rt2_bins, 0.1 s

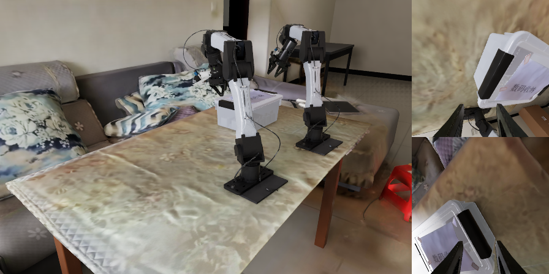R 367 -439 222, 42 16 -89, -47 -80 -37, 45. L 347 -17 209, 1 -37 -93, 39 -86 34, 44. Camera -533 988 553, 64 -66 -39, -71 -70 0

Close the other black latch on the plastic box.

0 128 128 128 128 128 128 130 128 129 128 128 128 128 132
